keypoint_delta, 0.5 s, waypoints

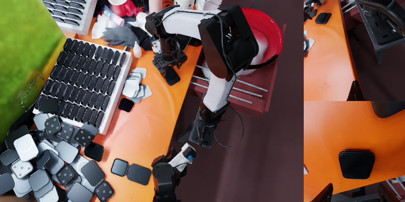R 76 725 352, 13 96 -23, 85 1 52, 71. L 73 727 39, 21 63 75, 77 36 -52, 0. Camera 770, 0 96 29, 100 0 0

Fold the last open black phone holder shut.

R414450312481506519456513563 L500500500500500500500500500
